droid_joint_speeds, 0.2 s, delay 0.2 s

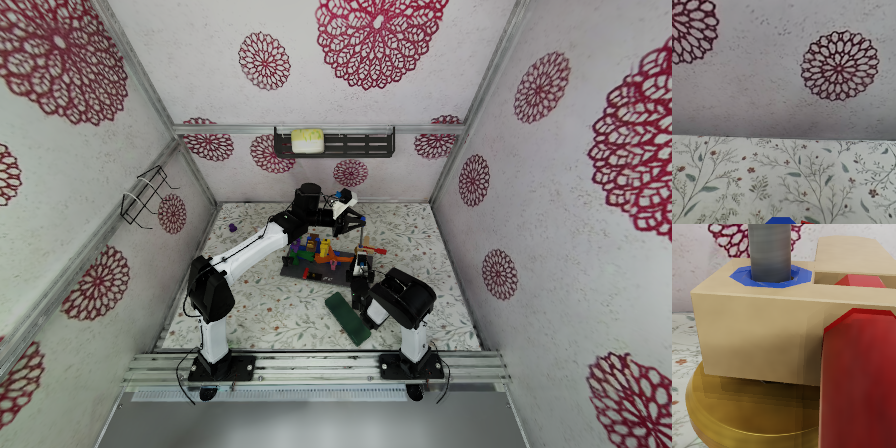R joints 42 108 19 82 46 4, 347 -155 115, 100 -7 -7, -7 -100 1, 28. L joints -39 112 105 -8 45 13, 350 -144 335, 6 -98 -21, -100 -5 -2, 15. Camera -118 -61 887, 64 -1 -77, -1 -100 0

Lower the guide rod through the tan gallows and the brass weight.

[0.00, 0.00, 0.00, 0.00, 0.00, 0.00, 0.71, 0.01, 0.01, -0.09, 0.11, 0.05, 0.03, 0.86]
